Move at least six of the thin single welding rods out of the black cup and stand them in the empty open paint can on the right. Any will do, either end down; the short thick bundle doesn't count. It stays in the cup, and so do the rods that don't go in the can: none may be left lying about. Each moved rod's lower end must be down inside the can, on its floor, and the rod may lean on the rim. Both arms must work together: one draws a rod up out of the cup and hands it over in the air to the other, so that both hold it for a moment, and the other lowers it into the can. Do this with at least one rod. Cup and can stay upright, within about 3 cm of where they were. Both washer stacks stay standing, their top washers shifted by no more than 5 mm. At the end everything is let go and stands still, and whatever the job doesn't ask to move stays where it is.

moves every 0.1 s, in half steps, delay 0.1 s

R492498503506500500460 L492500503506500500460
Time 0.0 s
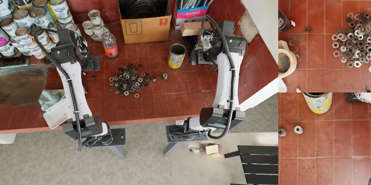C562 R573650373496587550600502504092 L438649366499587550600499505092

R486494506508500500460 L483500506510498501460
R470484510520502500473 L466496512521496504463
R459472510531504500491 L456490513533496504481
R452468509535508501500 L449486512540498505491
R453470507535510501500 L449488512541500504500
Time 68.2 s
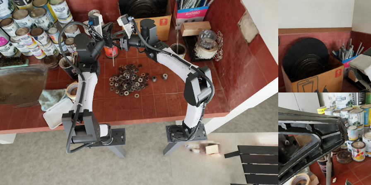C562 R464633396403506525526521594043 L469616400547484587588500453003

R497476506 L500516486
R497476506 L501516487
R497478506 L501516487
R499482504 L501510490
R499490501 L500506494
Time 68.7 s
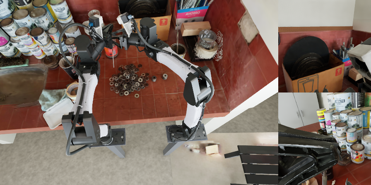C562 R464631397404504526526520594043 L469617399546485588589501454003

R500494500 L501508499
L501508501
R499496499 L501508501
R499494499 L501506501
R500494497 L501504501
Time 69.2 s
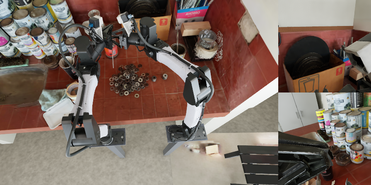C562 R464631397404505527527521594043 L468617399546485588589501454003

R500494497 L503504500
R500494497
R500494497
R500494497
R500494497
R500496497
R500494497
R500496497
R500496497501498501460
R500496497501498501460
R503500500500500500481 L500494500
R503504503 L497490500
R503504503 L497490500
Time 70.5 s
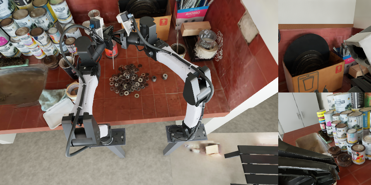C562 R464630397404504526526522594004 L469619399546487588589500454003

R503504503 L499490499
R503504503 L499490499
R503504503 L499490499
R507502510 L493492490503500500532
R513500518 L487496479503500500532
R531500534500504497497 L474504461503498500519
R553500546500508497497 L460518447500496500500
R574508553497516494497 L449524452497492500500
R581514546494518494497 L446530464494490500500
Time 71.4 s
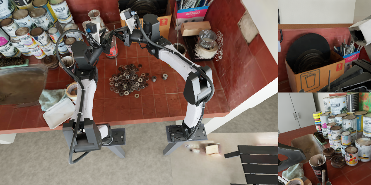C562 R467628400404503529529518594004 L466620394545487588589501454033

R579512533496518496497 L449538475490488499500
R585510525496520496497 L446548483487486499500
R589510523494524494497 L442548485487484499500
R594512525494526494497 L439548488489482500500
R567514518494520494497 L457536489492486500500
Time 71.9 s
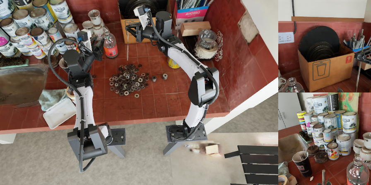C562 R485629409410506543543516589004 L453627389537491593593499463033

R567518521494520494497 L457536489493486501500
R575522523493522493497 L450540488492484503500
R592524532491528494497 L439548488489480503500
R571518522493522496497 L458536492492486503500
R568518519494522497497 L457536489493486504500
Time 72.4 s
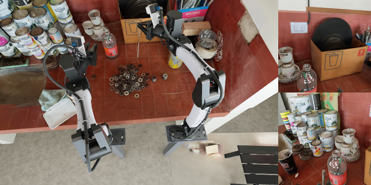C562 R499629415417508554555514582004 L443634387528497596596497472033

R574520519493522496497 L450540488492484503500
R592522529493528496497 L439550488489480503500
R571518519493522496497 L457538489492486503500
R569520518493522496497 L456538490492486503500
R575520521493522496497 L449544489492484503500
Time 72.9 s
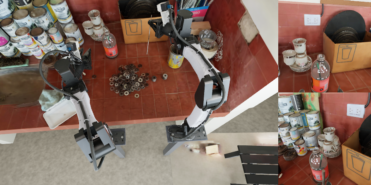C562 R512630420425509565566511575004 L434640385519502598598497482033

R592522526493526496497 L439554488489482503500
R569520518493522499497 L455544492490486501500
R568520516493522499497 L455544495490486501500
R575520518493522496497 L449550492489484500500
R594520525493528496497 L436560491486480500500
